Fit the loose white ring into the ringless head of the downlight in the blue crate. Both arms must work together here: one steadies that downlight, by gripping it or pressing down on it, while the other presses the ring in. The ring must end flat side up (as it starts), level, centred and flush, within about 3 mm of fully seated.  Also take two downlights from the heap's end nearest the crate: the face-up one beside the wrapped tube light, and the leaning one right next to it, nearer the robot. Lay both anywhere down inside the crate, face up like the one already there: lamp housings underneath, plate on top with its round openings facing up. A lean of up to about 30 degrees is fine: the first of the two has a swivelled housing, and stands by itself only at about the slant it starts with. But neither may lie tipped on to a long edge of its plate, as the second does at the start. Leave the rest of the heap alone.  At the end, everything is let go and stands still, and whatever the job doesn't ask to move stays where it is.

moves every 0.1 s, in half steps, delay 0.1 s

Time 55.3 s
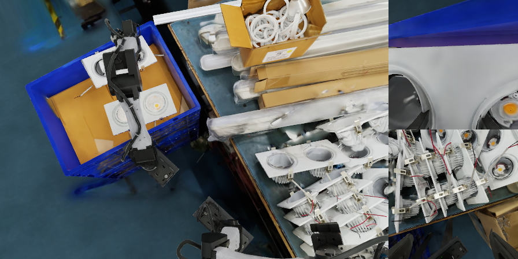C579 R591684211549587509518500402091 L415777383446584508576545547046

L489512512498500506490
L491512510499500504490
L489502509499498507490
L488498511501498508490
L492504509500498506490
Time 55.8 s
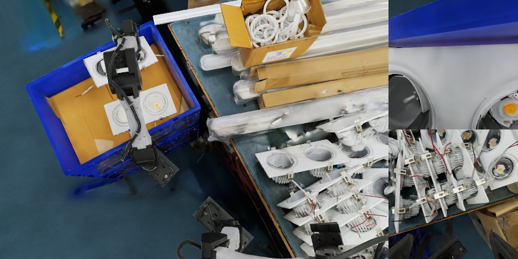C579 R591684211549587509518500402091 L415781384448585508578543546046

L492510506
L493516507500498503490
L496520507
L496518507
L496518507
L496518507
L495518506
L496518507
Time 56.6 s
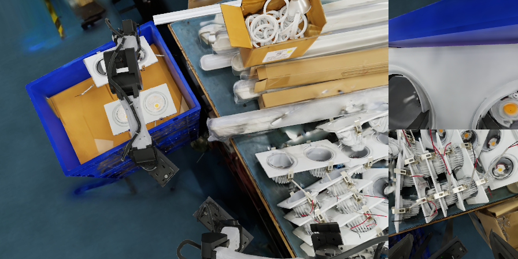C579 R591684211549587509518500402091 L415781384448585507578544545046

L495518506
L495518506
L495518506
L495518506
L495516506
L496518507
L495518506
L495516506
L495518506501500501526
L495518506501500501526
L496518504500498503522
